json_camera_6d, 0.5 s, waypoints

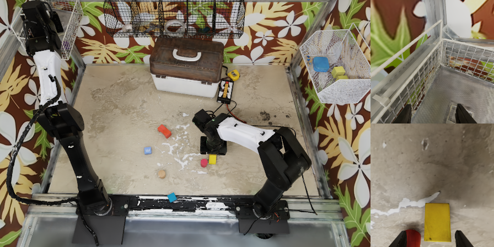R 110 122 941, 1 48 88, 100 4 -4, 52. L -535 -403 845, -47 -64 60, 88 -32 35, 43. Camera 925, -2 -48 -87
{"right": {"position": [0.110, 0.122, 0.941], "rotation": [0.055, -0.879, 0.474, 0.998, 0.042, -0.037], "gripper": 0.052}, "left": {"position": [-0.535, -0.403, 0.845], "rotation": [0.032, -0.697, -0.716, 0.880, -0.320, 0.351], "gripper": 0.043}}

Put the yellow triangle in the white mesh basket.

{"right": {"position": [0.116, 0.131, 0.949], "rotation": [0.055, -0.866, 0.497, 0.998, 0.033, -0.054], "gripper": 0.053}, "left": {"position": [-0.536, -0.403, 0.845], "rotation": [0.032, -0.696, -0.717, 0.880, -0.320, 0.351], "gripper": 0.044}}
